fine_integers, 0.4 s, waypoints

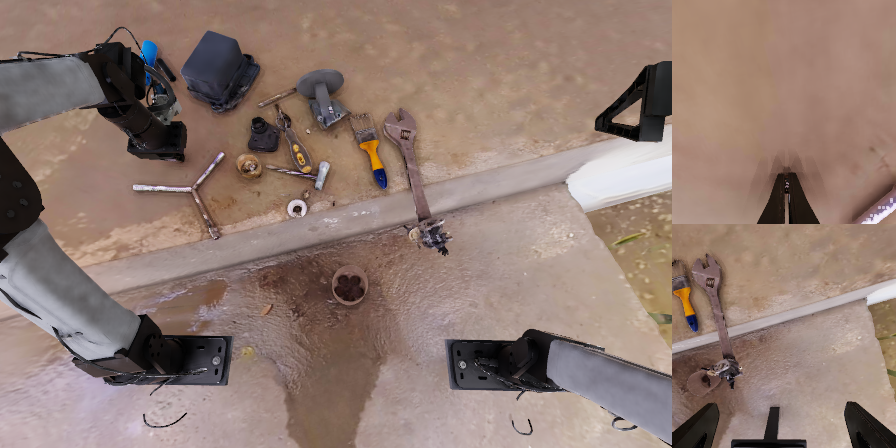R 273 -345 531, 45 1 -89, -1 -100 -1, 90. L 411 362 256, 16 1 -99, 4 -100 -1, 4. Camera 44 2 786, 37 1 -93, 2 -100 -1
27277,-34487,53075,-30488,144,-7249,9031,41122,36243,25650,-31200,-587,-2473,446

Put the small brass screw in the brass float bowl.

27345,-34465,53030,-30493,162,-7219,9080,41614,36275,28775,-31092,-718,-3091,40
